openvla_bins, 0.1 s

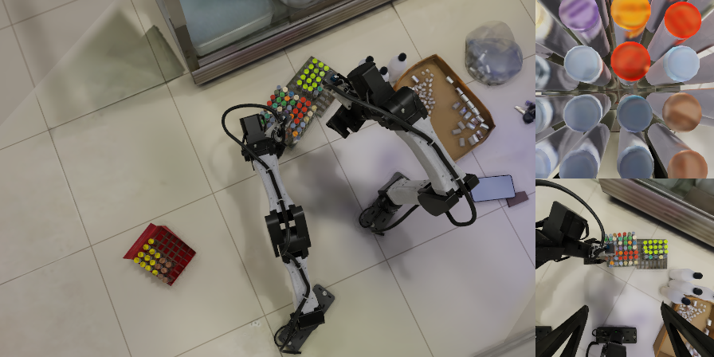R 186 -174 1184, -38 -10 92, 60 -78 17, 92. L 21 -114 1461, 28 -20 94, 81 57 -12, 49. Camera 1436, 0 -19 -98

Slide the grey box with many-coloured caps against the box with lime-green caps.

128 128 128 128 128 128 255 128 128 116 128 128 128 139
